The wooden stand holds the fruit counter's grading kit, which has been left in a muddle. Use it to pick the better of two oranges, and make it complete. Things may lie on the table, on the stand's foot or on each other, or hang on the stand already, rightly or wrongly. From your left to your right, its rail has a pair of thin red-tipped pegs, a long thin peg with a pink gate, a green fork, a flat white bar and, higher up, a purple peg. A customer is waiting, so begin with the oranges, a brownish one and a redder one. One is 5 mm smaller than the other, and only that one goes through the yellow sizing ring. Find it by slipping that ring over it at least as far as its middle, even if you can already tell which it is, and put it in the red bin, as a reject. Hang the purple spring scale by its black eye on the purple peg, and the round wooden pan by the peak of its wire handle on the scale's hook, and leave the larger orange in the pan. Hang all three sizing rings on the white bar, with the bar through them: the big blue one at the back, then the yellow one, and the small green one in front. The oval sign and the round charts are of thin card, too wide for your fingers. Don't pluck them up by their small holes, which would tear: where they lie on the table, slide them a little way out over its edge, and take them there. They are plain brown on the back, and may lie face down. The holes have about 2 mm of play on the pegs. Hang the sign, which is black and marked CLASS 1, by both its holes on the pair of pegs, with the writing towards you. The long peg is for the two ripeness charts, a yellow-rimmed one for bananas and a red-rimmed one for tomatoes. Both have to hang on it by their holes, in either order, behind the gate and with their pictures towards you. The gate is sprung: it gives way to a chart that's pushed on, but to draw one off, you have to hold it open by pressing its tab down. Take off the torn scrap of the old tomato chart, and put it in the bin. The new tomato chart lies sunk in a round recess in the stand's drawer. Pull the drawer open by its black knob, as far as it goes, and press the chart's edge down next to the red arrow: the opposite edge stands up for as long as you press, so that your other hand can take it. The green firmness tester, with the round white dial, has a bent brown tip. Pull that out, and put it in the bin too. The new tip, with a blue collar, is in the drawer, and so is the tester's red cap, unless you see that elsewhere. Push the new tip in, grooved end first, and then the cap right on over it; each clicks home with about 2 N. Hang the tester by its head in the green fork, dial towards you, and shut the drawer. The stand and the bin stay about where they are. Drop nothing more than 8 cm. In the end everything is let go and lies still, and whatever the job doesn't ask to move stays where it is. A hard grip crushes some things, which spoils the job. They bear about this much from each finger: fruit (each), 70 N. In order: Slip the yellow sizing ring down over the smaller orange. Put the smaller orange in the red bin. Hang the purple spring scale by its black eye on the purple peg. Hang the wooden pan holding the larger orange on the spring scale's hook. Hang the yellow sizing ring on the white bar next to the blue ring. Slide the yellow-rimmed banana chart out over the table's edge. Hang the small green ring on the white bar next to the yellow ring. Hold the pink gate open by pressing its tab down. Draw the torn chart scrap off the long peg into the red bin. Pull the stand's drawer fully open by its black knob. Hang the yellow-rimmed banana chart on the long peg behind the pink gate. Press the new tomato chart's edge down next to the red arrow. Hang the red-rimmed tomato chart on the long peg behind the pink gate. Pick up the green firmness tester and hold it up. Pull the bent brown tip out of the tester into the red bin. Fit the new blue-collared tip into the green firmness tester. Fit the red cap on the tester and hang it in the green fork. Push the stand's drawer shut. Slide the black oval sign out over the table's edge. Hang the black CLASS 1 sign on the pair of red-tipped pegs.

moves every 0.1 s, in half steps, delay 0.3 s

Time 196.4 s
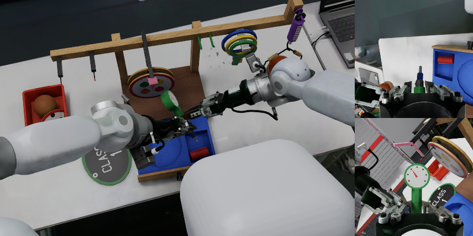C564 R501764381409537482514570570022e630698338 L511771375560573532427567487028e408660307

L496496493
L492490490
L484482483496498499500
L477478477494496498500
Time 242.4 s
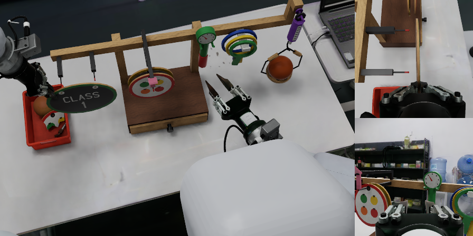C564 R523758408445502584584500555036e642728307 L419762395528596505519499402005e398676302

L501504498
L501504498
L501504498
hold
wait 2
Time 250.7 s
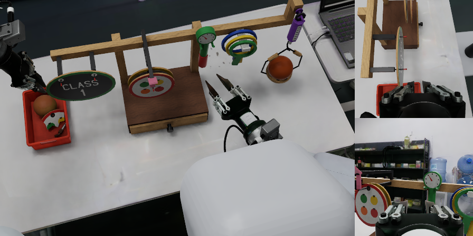C564 R523758408445502584584500555036e642728307 L416747392529596504518499402017e405657301

hold
hold
hold
hold
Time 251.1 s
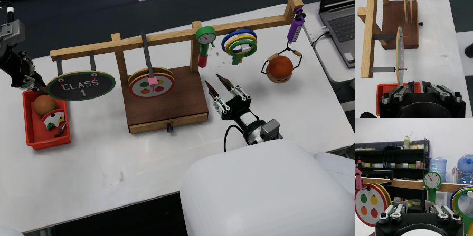C564 R523758408445502584584500555036e642728307 L416747392529596504518499402017e405657301

done
